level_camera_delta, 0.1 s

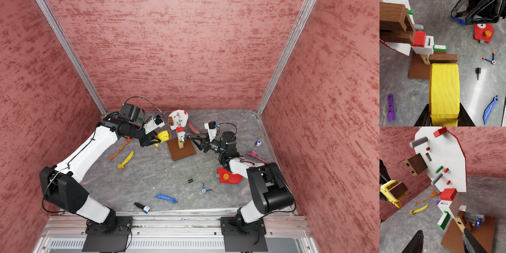R 34 681 490, -84 12 53, 53 40 75, 43. L -153 644 455, 62 74 24, 41 -5 -91, 28. Camera 889, 0 77 64, 100 0 0

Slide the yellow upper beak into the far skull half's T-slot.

R500500500500500500499 L511482509505505495472
